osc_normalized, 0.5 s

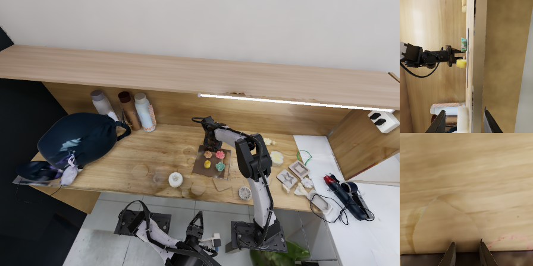R 452 -30 15, 37 -6 -93, -15 -99 1, 26. L 62 12 15, 97 -24 -3, -3 0 -100, 41. Camera -111 24 802, 64 3 -77, 9 -100 3

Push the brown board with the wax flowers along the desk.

[-0.349, 0.009, 0.003, 0.031, 0.177, -0.059, 0.47, 0.000, 0.000, 0.000, 0.000, 0.000, 0.000, 0.12]
